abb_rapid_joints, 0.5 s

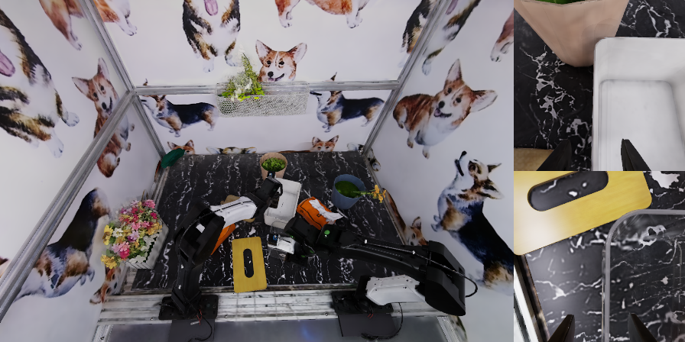R joints 56 74 47 -39 -4 -16, 148 -53 93, 14 37 -92, 96 -27 4, 42. L joints -42 113 75 -8 -15 -17, 414 -4 87, 67 -24 -71, -32 -95 2, 43. Camera -122 60 896, 64 -1 -77, -3 -100 -1
T_ROB_R: MoveAbsJ [56.2,74.4,46.9,-39.4,-4.4,-16.5], vmax, fine, tool0;
T_ROB_R: g_MoveTo 42.0;
T_ROB_L: MoveAbsJ [-41.6,113.4,74.7,-7.9,-14.9,-17.2], vmax, fine, tool0;
T_ROB_L: g_MoveTo 42.8;

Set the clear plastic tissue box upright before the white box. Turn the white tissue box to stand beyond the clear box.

T_ROB_R: MoveAbsJ [56.5,73.8,48.8,-42.1,-4.0,-15.8], vmax, fine, tool0;
T_ROB_R: g_MoveTo 0.0;
T_ROB_L: MoveAbsJ [-41.1,111.8,75.8,-10.5,-14.5,-16.8], vmax, fine, tool0;
T_ROB_L: g_MoveTo 0.0;
